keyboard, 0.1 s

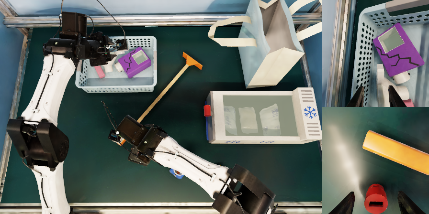R -81 823 101, -24 97 7, 31 1 95, 64. L -184 730 438, 43 78 46, 13 45 -88, 36. Camera 853, -1 96 29, 100 1 0

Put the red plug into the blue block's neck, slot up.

R> x1
